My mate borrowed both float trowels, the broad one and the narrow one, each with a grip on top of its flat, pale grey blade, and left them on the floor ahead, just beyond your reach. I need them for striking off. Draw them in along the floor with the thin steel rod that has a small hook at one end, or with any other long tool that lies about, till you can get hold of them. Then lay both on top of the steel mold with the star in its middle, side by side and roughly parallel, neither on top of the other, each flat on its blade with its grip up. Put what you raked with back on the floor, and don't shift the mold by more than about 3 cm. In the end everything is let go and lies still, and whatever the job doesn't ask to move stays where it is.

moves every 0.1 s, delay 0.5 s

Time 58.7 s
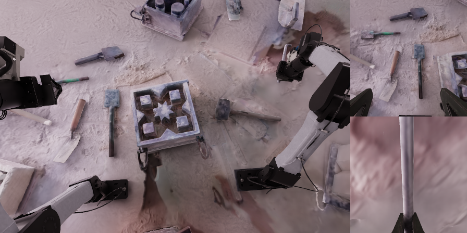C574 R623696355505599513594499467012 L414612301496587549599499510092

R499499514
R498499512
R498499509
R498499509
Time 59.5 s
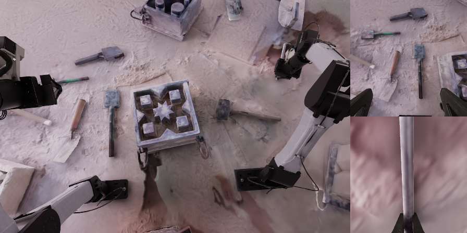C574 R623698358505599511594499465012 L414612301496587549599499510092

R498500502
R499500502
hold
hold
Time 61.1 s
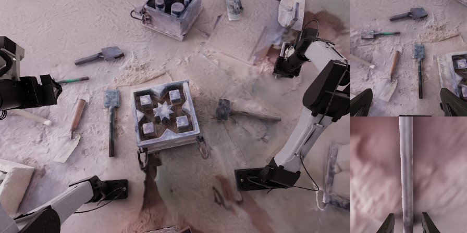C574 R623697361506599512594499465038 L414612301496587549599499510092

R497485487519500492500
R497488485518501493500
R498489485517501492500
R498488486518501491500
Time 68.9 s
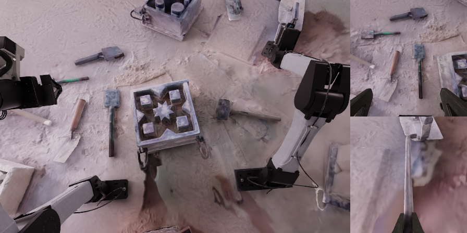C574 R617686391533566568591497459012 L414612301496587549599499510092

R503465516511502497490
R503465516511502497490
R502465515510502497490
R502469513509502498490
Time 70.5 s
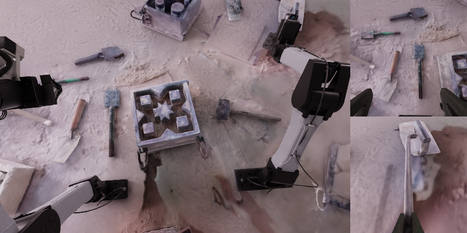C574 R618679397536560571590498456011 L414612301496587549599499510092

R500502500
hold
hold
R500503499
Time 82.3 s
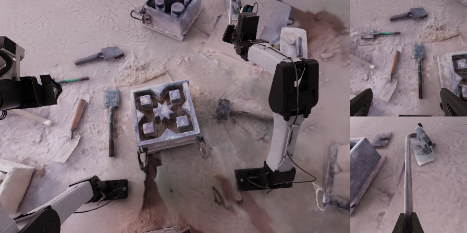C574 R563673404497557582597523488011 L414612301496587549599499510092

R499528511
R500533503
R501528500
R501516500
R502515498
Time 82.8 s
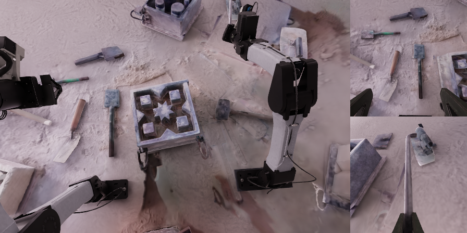C574 R563674407496556583596524488011 L414612301496587549599499510092

R502515498
R502518497
R502520495
R503520495
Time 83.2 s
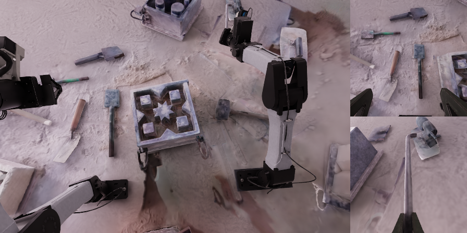C574 R562683408495558582596525489011 L414612301496587549599499510092

R503519495
R503519495
R503520494
R503517494
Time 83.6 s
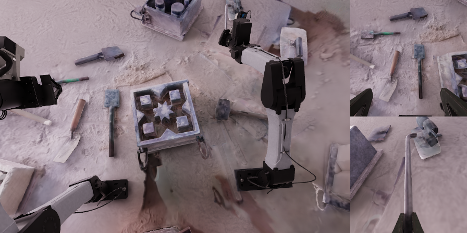C574 R562686409495556582596525489011 L414612301496587549599499510092

R503513494
R503511494
R503511494
R503510494
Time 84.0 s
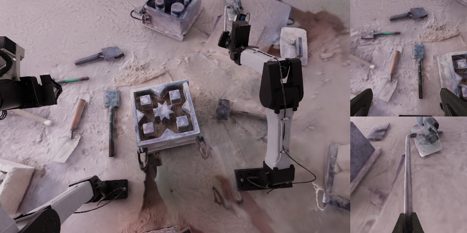C574 R562688409495556583596525489011 L414612301496587549599499510092

R503511494
R502511494
R501508495
R501504497
hold
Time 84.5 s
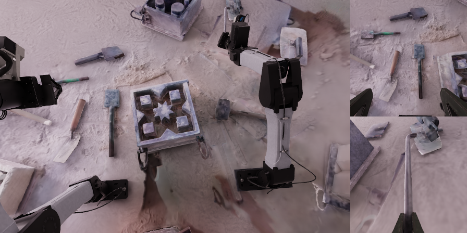C574 R562689409495556583596525489011 L414612301496587549599499510092

hold
hold
R509500501500502500490
R517500502500503500490
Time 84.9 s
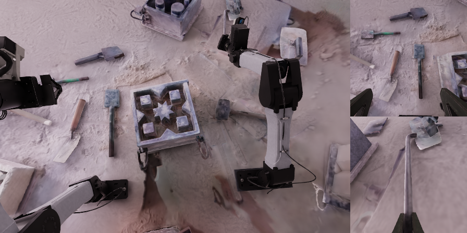C574 R562692407495557582596525489011 L414612301496587549599499510092

R525500503500505500490
R533500504500506500490
R535499502500507499490
R532499499500506499490
R523496492500504500490
R518492485500503499490
R520488475499502499490
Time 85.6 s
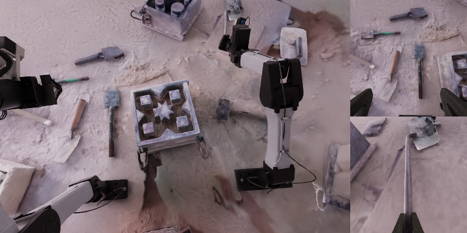C574 R566692408496557582596525487011 L414612301496587549599499510092

R522484470499500498490
R526483467499497497490
R528482465500494495490
R524482471500494495490
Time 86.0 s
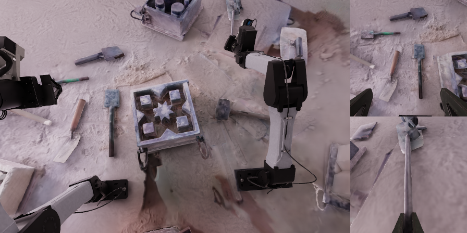C574 R571693406498557582595526484011 L414612301496587549599499510092

R523482471501493495490
R522481470501491495490
R521480472502492495490
R519480470502493495490
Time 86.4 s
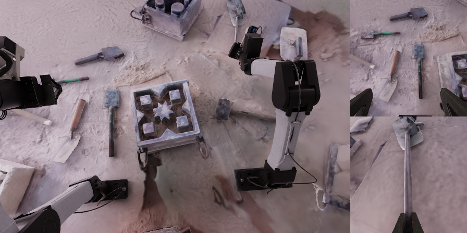C574 R577693394497560580596524486011 L414612301496587549599499510092

R516481467503494496490
R513481471503494496490
R511482470503496497490
R510483468503497498490
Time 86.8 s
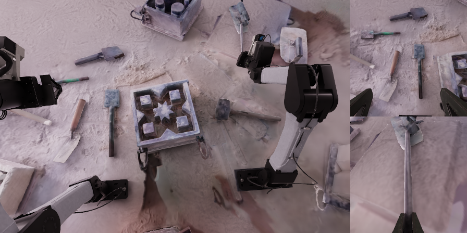C574 R584693383494562578598520492011 L414612301496587549599499510092

R509483470503498498490
R510483469503498499490
R510484467503499499490
R510484470503499499490
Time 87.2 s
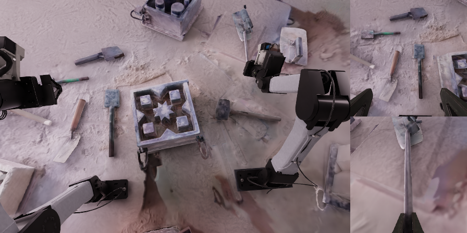C574 R588693371492563577598518496011 L414612301496587549599499510092

R510486470504499498490
R510487467504499498490
R507487474504498498490
R503486484504498498490
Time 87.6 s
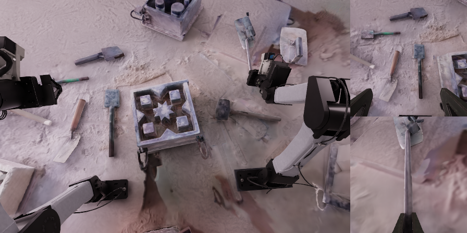C574 R591693358491564577598518496011 L414612301496587549599499510092

R493486498505495499490
R484486505505494499490
R475487509505491498490
R469488510505489497490
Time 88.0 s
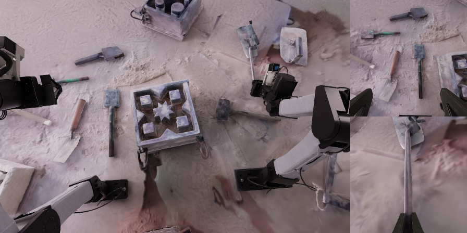C574 R593693346492564576598518496011 L414612301496587549599499510092

R476489509505491498490
R485493515506490495490
R490497519507490493490
R490499520507489492490
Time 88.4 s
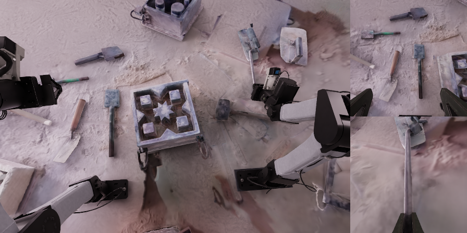C574 R590692345489563577598518499011 L414612301496587549599499510092

R491496522508489492490
R493493522508489493490
R494493521508490493490
R494493520508491494490
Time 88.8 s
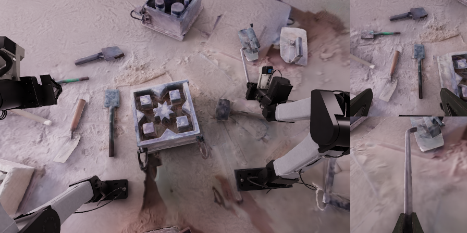C574 R585693346485561577599515508011 L414612301496587549599499510092

R495493519507492494490
R496494519507492494490
R496492518507493495490
R496491515506494497490
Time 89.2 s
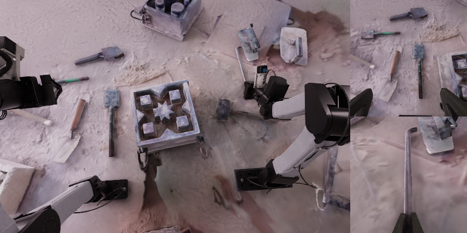C574 R583695350482559578598508517011 L414612301496587549599499510092

R497492512504496498490
R497492511504497498490
R498492511504497499490
R498492510504497499490
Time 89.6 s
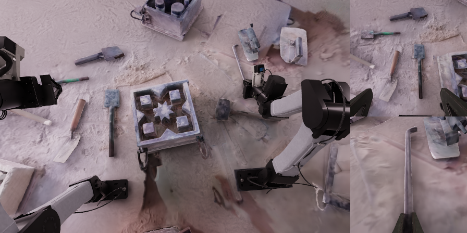C574 R583696352480557579597503522011 L414612301496587549599499510092

R498492510503497499490
R498492508503498499490
R499494506
R499497502
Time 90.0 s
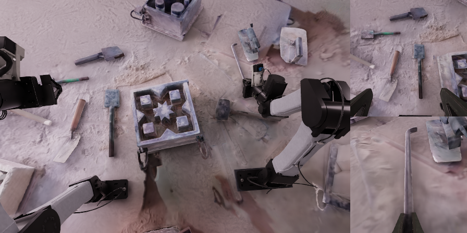C574 R582696353480557580597502524011 L414612301496587549599499510092

R500498501
hold
hold
R500498501500500500540
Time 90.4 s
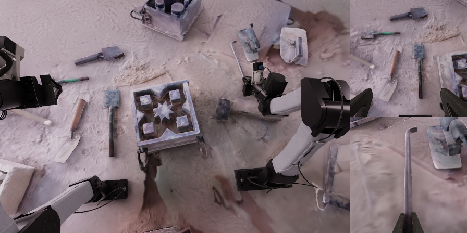C574 R582694355478555581597500526011 L414612301496587549599499510092

R500498500500500500540
R500493501501500500537
R500488501502500500513
R502475505505501500506
R503463509508501499500
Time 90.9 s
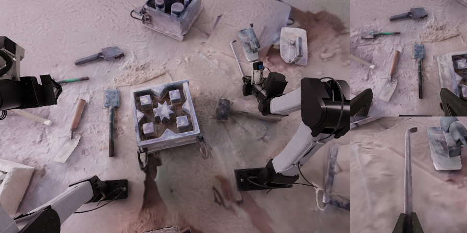C574 R582694356478554581596500526024 L414612301496587549599499510092

R509459517505500498500
R515460524501500498500
R520466530497500497500
R528471533494501497500
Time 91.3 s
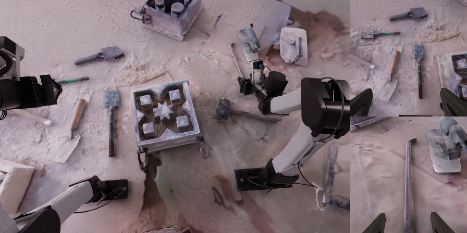C574 R582692356478553582596499527061 L414612301496587549599499510092

R528477530493501497500
R528479531492500496500
R528488530488500496500
R528495529487500496500
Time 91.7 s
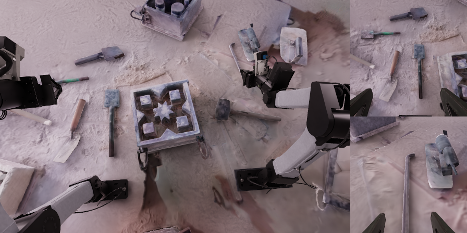C574 R584682363477555580596499528061 L414612301496587549599499510092

R524502532489500497500
R520505535490500497500
R517508532492501497500
R511512527495501497500
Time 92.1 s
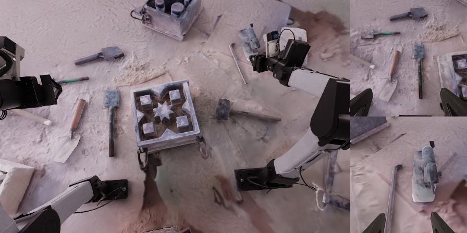C574 R592673374479565573596500528061 L414612301496587549599499510092

R507514522496502498500
R504517517496502498500
R502517513496502498500
R502517510496502499500
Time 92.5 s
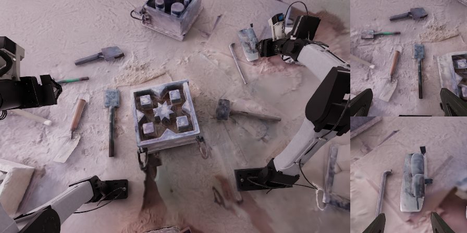C574 R596670386479573565596501529061 L414612301496587549599499510092

R501516508497502499500
R499516507497502499500
R498517506496502499500
R497517507496502499500
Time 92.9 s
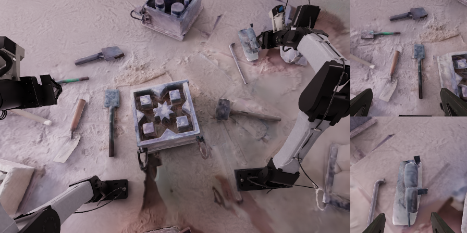C574 R598671393480574564596500529061 L414612301496587549599499510092

R498517506496502499500
R499517503496502500500
R500516500496502500500
R501515499496502500500
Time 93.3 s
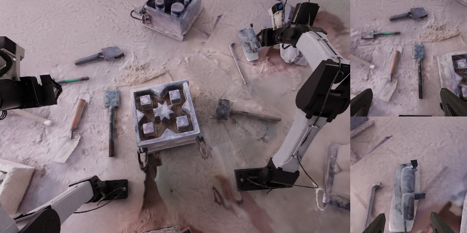C574 R598671396481574565596499529061 L414612301496587549599499510092

R500515498496502500500
R500516498496502500500
R501516498496502500500
R500514498496502500500
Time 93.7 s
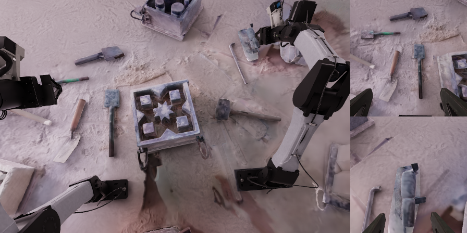C574 R598671398481574565596499529061 L414612301496587549599499510092

R500509499497502500500
hold
R500498501
R501498500
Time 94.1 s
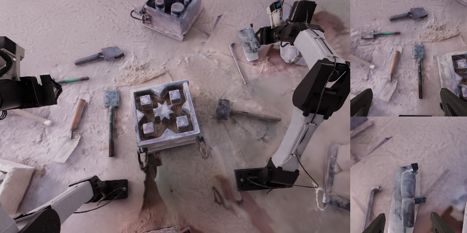C574 R598673398481575564596499529061 L414612301496587549599499510092

hold
hold
R498509508
R496519516
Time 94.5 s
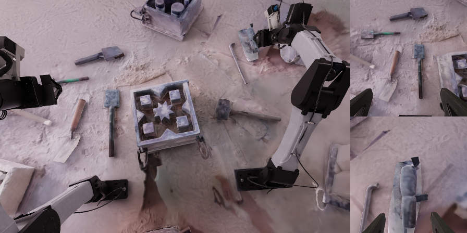C574 R598676398482576562596500528061 L414612301496587549599499510092

R494527519
R493530515
R494525512
R498513508
R499508508
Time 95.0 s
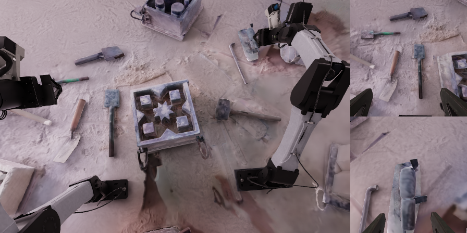C574 R598676401482575563596499527061 L414612301496587549599499510092

R499507507
R498510507
R497513505
R497513504
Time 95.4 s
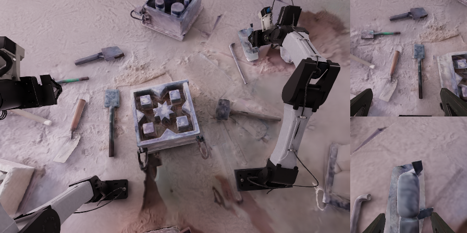C574 R596685405482576562596500528061 L414612301496587549599499510092

R497512504
R498510505
R498508504
R499507502
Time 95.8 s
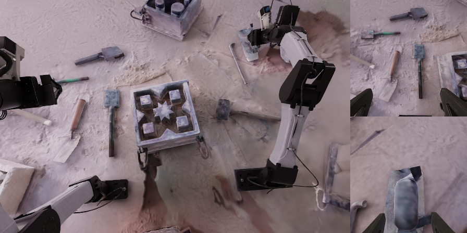C574 R595687408482576563596500527061 L414612301496587549599499510092

R499505500
R499504499
R499504499
R499504499
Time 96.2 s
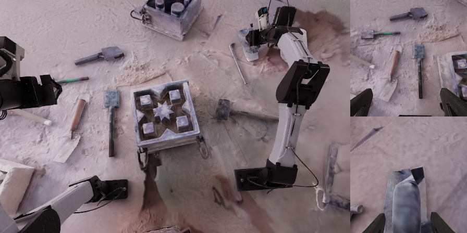C574 R595689409482576563596500527061 L414612301496587549599499510092

R499504499
R499504499
R500504499
R500503499
R500503499
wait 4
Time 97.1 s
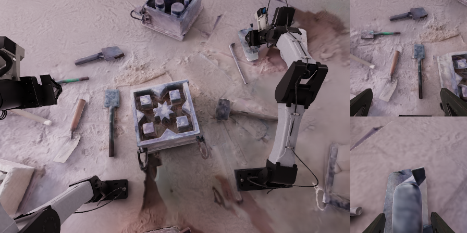C574 R595690409482576562596500527061 L414612301496587549599499510092

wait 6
R500502499500500500460
R500501499500500500460
R500500500500500500460
R501500500500500500467
R501499500500500500467
R500499500500500500467
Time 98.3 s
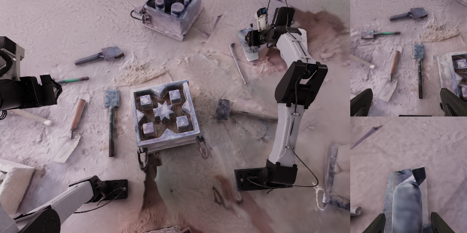C574 R595690409482576562596500527041 L414612301496587549599499510092

R500482502503500499490
R500464504506500499490
R494452499507500499490
R487439495508500499490
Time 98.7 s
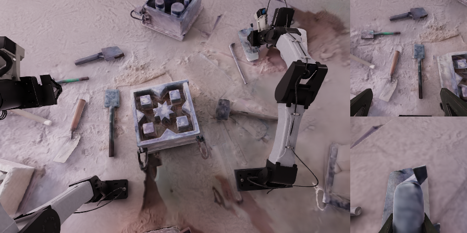C574 R594691409482576562596500527034 L414612301496587549599499510092

R477434490509500499490
R470430488510500499490
R468432485509500500490
R469438483507500500490
R471444482506501500490
R472448481506502500490
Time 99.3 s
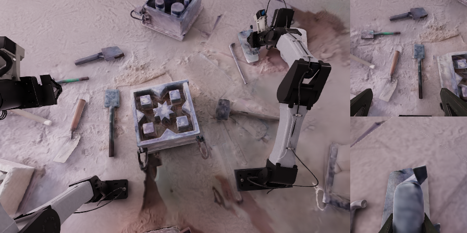C574 R592688405483577561596500527034 L414612301496587549599499510092

R480452488507502500490
R479451488507502501490
R478450485507502501490
R474449480506502501490
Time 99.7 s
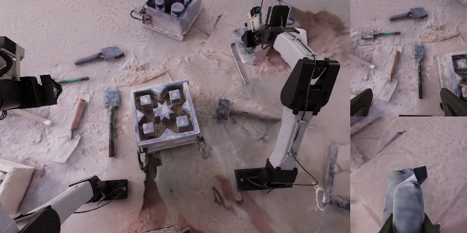C574 R580678398482577561596499529034 L414612301496587549599499510092

R478450488507501501490
R477451487507501501490
R477454482506502501490
R474455477504502501490
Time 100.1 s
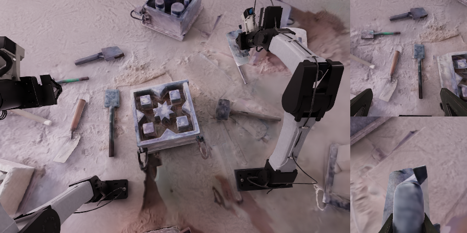C574 R572675391483578560596499529034 L414612301496587549599499510092

R479457483505502501490
R479456484506502501490
R479457480505503501490
R475457476504503501490
